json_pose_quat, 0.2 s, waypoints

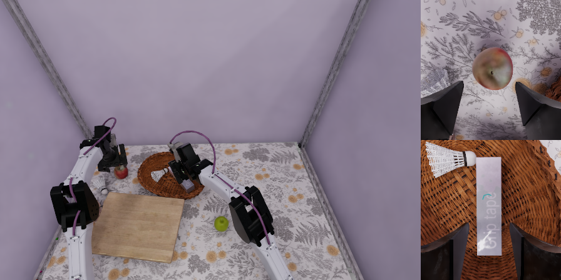R 505 65 94, 60 45 -66, 61 -79 0, 56. L 558 386 82, 45 13 -88, 28 -96 0, 72. Camera -75 -62 885, 71 0 -71, -2 -100 -1
{"right": {"position": [0.505, 0.065, 0.094], "rotation": [0.131, -0.864, -0.293, -0.389], "gripper": 0.056}, "left": {"position": [0.558, 0.386, 0.082], "rotation": [0.035, -0.960, -0.137, -0.241], "gripper": 0.072}}

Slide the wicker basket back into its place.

{"right": {"position": [0.500, 0.062, 0.125], "rotation": [0.134, -0.864, -0.293, -0.387]}, "left": {"position": [0.557, 0.376, 0.097], "rotation": [0.012, -0.965, -0.088, -0.248], "gripper": 0.044}}
